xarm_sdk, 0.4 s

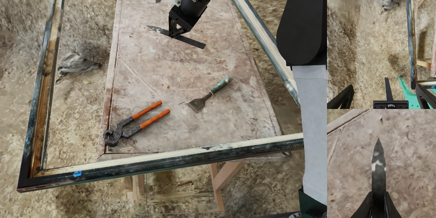R 504 -141 81, 23 31 -92, 82 -57 2, 19. L 274 354 294, 44 0 -90, 1 -100 1, 93. Camera -16 -19 468, 56 -13 -82, -13 -99 6
right.set_servo_cartesian([503.7, -141.0, 80.6, 179.0, -22.5, 55.7])
right.set_gripper_position(174)
left.set_servo_cartesian([273.8, 354.4, 293.6, 179.3, -25.8, 1.0])
left.set_gripper_position(850)

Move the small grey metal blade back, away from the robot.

right.set_servo_cartesian([538.6, -170.4, 23.0, 180.8, -20.7, 39.2])
right.set_gripper_position(49)
left.set_servo_cartesian([273.8, 354.4, 293.8, 179.3, -25.8, 1.0])
